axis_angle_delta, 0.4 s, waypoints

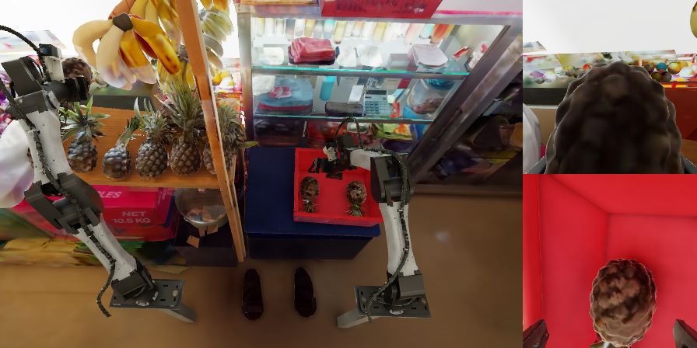R 524 -212 531, 22 49 -84, 6 -87 -49, 93. L 519 600 1001, 91 13 -40, 10 -99 -9, 80. Camera -154 16 1555, 55 2 -84, 3 -100 0

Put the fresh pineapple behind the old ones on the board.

right position: -2.6 -0.8 -1.3; rotation: -0.26 0.96 -0.05 7.4
left position: 4.3 2.6 -0.7; rotation: 0.91 -0.40 -0.12 7.8; gripper: 4.0
